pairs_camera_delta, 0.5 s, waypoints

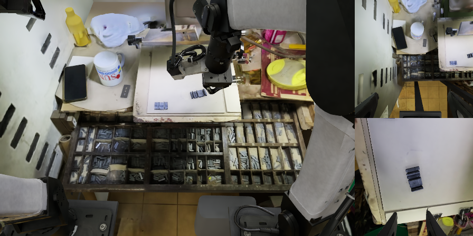R 88 -88 651, -4 40 92, -2 -92 40, 36. L -274 -173 409, 3 9 100, 100 2 -4, 92. Camera 556, -2 -55 -83

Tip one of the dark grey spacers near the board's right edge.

R: position x=-13 y=-7 z=+19 rotation rx=+1.1 ry=-3.2 rz=-7.8 grip=-1
